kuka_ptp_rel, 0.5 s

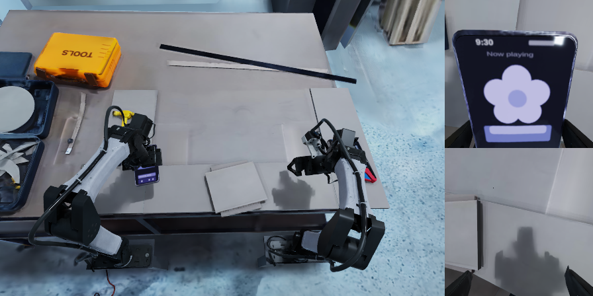R joints -20 79 59 -58 -26 -27, 276 -330 140, 34 36 -87, 23 -93 -29, 91. L joints -16 93 74 -66 -3 -24, 300 234 127, 11 3 -99, 15 -99 -1, 88. Camera -88 -24 985, 46 -3 -89, -3 -100 1

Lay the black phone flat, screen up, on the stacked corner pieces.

R: GRIP(91.8)
L: PTP_REL {A1 -10.98, A2 4.47, A3 4.82, A4 -1.63, A5 -1.52, A6 -11.19}
L: GRIP(70.1)
